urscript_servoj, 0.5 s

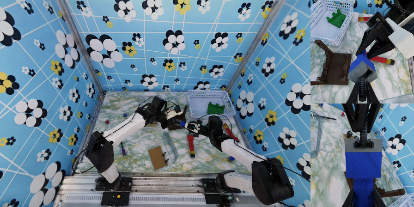R joints 14 72 31 13 -40 -54, 306 -120 165, 52 78 -36, 79 -28 54, 26. L joints -40 94 80 -32 30 26, 293 -42 224, 15 -76 -63, -98 -21 2, 9. Camera -124 65 896, 64 1 -77, 1 -100 0
servoj([0.2394, 1.2484, 0.5341, 0.2194, -0.6903, -0.9410]) # right
rq_move(185) # right
servoj([-0.6935, 1.6423, 1.3965, -0.5597, 0.5287, 0.4570]) # left
rq_move(232) # left

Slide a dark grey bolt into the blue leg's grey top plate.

servoj([0.2394, 1.2419, 0.5341, 0.2199, -0.6923, -0.9410]) # right
rq_move(255) # right
servoj([-0.6957, 1.6339, 1.3954, -0.5686, 0.5025, 0.4558]) # left
rq_move(255) # left
